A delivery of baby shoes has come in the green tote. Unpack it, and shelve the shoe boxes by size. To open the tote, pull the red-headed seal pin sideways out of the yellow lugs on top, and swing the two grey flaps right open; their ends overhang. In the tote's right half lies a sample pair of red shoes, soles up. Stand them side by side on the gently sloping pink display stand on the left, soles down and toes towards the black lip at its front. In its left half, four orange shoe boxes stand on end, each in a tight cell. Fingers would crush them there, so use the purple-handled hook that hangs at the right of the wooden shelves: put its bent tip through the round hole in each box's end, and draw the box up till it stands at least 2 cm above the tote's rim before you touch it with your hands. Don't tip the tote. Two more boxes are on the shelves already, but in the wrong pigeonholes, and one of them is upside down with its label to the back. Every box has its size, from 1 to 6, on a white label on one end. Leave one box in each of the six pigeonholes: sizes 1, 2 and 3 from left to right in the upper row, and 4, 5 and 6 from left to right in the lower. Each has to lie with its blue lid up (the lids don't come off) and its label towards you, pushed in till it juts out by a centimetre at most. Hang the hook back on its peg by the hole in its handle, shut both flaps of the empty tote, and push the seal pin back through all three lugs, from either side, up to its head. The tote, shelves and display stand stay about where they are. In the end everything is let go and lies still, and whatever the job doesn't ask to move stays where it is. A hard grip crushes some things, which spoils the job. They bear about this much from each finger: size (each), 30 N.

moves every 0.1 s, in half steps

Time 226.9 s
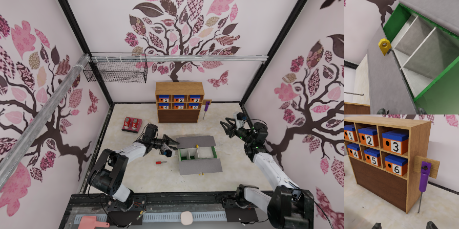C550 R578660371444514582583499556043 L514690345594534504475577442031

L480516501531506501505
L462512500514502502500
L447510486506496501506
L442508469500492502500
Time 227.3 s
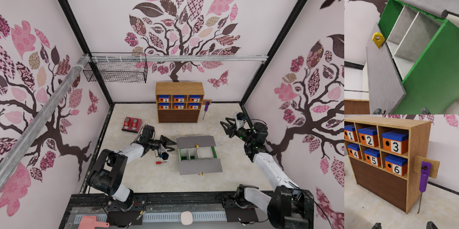C550 R578660371444514582583499556043 L509693346594534506473582450036

L460506417498494500510
L477502384498494500508
L487506366498494500507
L494506371500492500500
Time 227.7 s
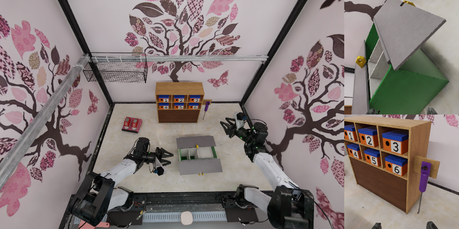C550 R578660371444514582583499556043 L504694324594534505473582450048

L506504410500488500500
L517502441500486500500
L529502477498488500500
L534502499498490502500
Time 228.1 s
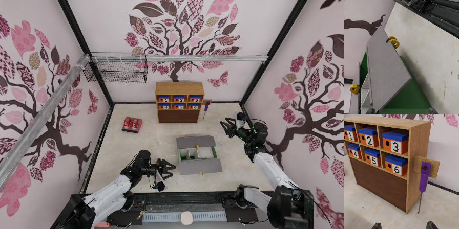C550 R578660371444514582583499556043 L507694310594533503472584454049

L523504515496488503500
L511500520498488500500
L504490524502486498500
L503484520505488495500
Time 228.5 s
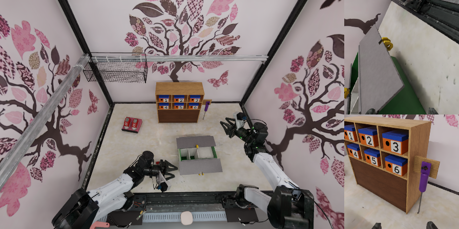C550 R578660371444514582583499556043 L509696310594535502470582451049

L503486518504490497500
L501488518504490497500
L500490514502492498500
L502492510
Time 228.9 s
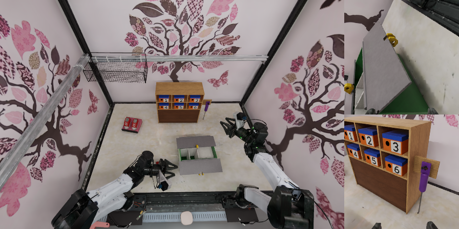C550 R578660371444514582583499556043 L510695311594534506473582450049

L501494506
L500498502
hold
hold
L511496504502498498500
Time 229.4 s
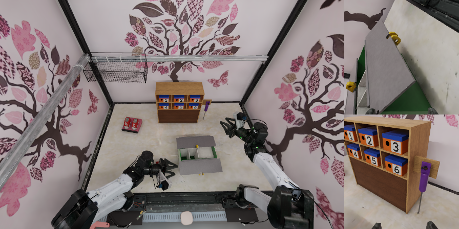C550 R578660371444514582583499556043 L510695312594534507474583450049

L522494511502494498500
L534494511502494498500
L542496509
L538496510498494500500
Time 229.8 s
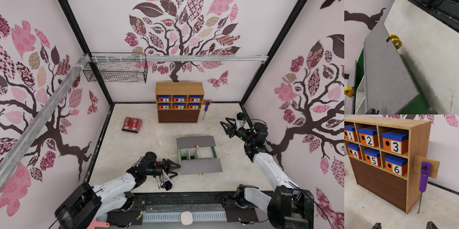C550 R578660371444514582583499556043 L514696312594535508474582449049

L532498509496494501500
L521488503484490499495
L510488496470488501495
L505478491453484499492
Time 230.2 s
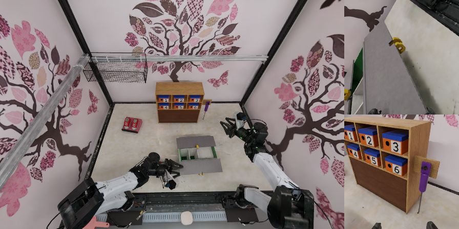C550 R578660371444514582583499556043 L517695312593535508476578442043

L502468486441480499492
L501454494427476498492
L500444502417474497492
L499444518410472496492
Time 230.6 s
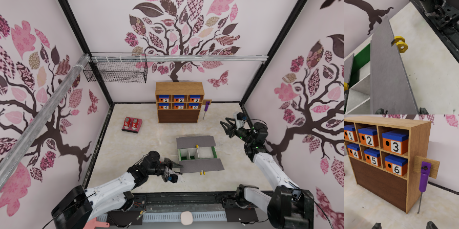C550 R578660371444514582583499556043 L518687311594535507486556418031

L496448527406472495492
L494458537406470495492
L494468541404472497492
L497480545404474495492
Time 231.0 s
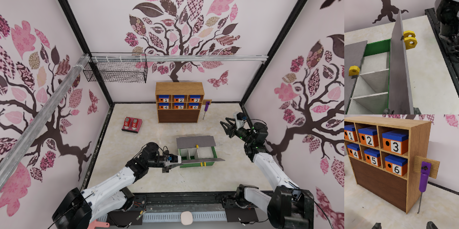C550 R578660371444514582583499556043 L517679318594533509503517402019

L498486549404476495492
L498496551406476493500
L498502551408476493500
L498512549407476491504
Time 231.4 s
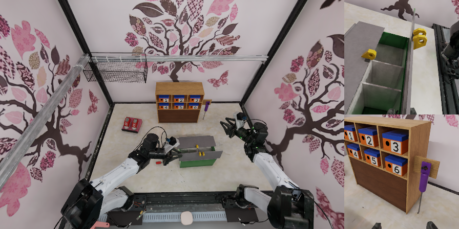C550 R578660371444514582583499556043 L516679328593535509520473406014

L499518547409476490500
L499526543411476488507
L498530541415476487500
L495534531421478486510
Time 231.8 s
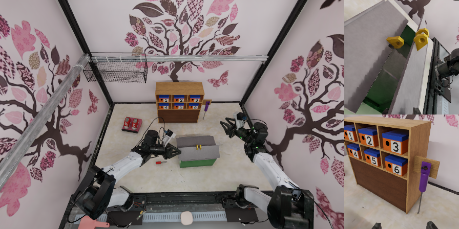C550 R578660371444514582583499556043 L515686335593536509532434432023

L494538523425478488508
L495536509442486489507
L495538495452492493500
L477530485473500496505
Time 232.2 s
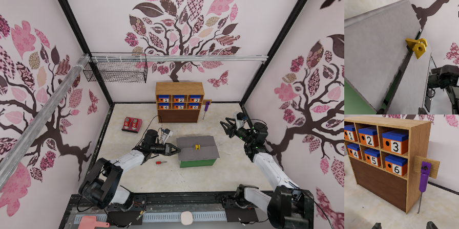C550 R578660371444514582583499556043 L514689338594533508533417455031

L456534481486504502500
L434546480501502516500
L422550480516502526500
L427542471539514540500
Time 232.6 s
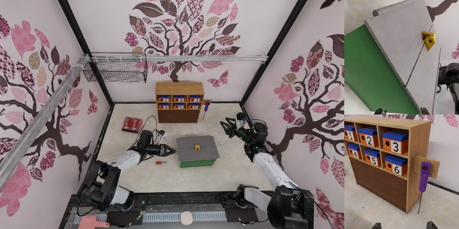C550 R578660371444514582583499556043 L505693338592539511539420455034

L428546469553520554500
L432550466559530565500
L433546472562536569500
L433542474558544572505
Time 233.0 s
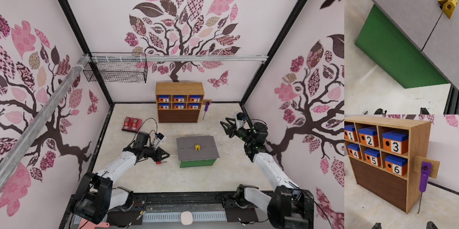C550 R578660371444514582583499556043 L497697335579559515551449430035

L433542472554550572505
L433540472546558572500
L434536470542564572500
L442534477535562565500
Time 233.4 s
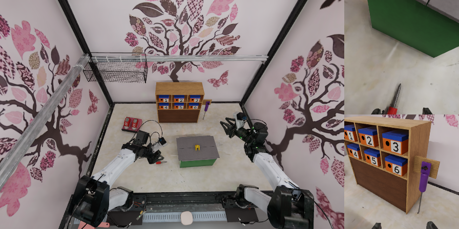C550 R578660371444514582583499556043 L488701334561578517543486411039

L450538480530560558500
L465554485519546542500
L476568490511534529500
L485570484501520518500
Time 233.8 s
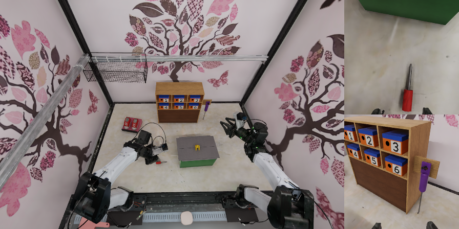C550 R578660371444514582583499556043 L483706334548586515526503403039

L490570477492512511500
L495546481493508505500
L498528486494506503500
L498516488496506503500
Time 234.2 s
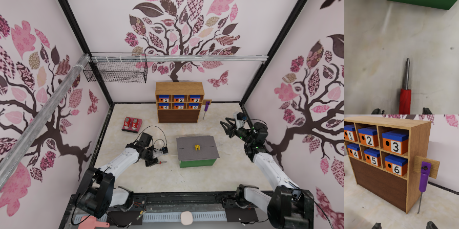C550 R578660371444514582583499556043 L483712333546588513524502403039

L496514486496506503500
L495516485494506503500
L495516485494506503500
L495514485494504503500
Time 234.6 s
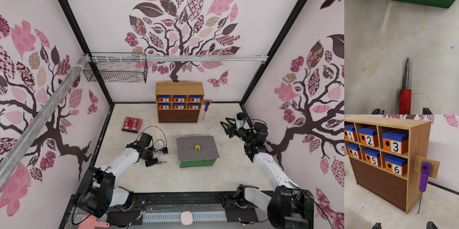C550 R578660371444514582583499556043 L483713333546588513522502403039

L498510486494502501500
L498506490
L499502494
L499502494
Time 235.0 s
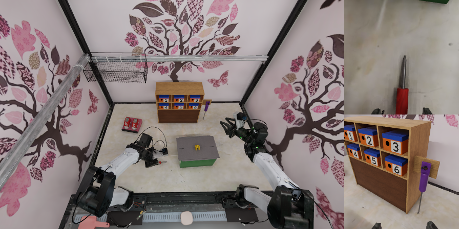C550 R578660371444514582583499556043 L482714332545588511522501402039

L499502496
L501500496
hold
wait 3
L505510505504504497500
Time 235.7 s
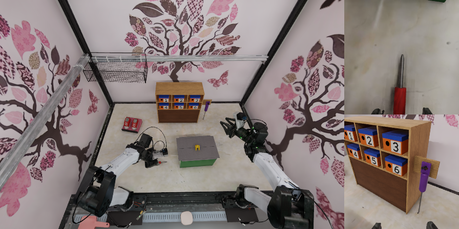C550 R578660371444514582583499556043 L482714331545589510522500402039

L506520513506508497500
L506534515506512497500
L507540517508512499500
L504534514506508499500
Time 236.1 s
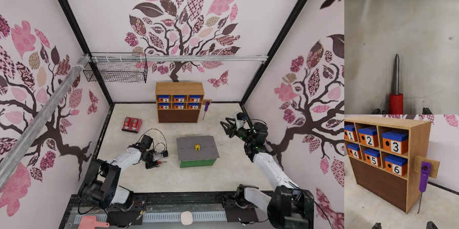C550 R578660371444514582583499556043 L483720330545589506517498401039

L502526512506502499500
L502510514506500497500
L502502514506500497500
L502498514506500497500
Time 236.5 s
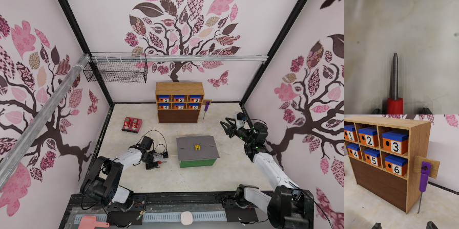C550 R578660371444514582583499556043 L483723331545589506516498401039

L502498512
L500498512506500499495
L500498510504500499495
L499498508504500499492
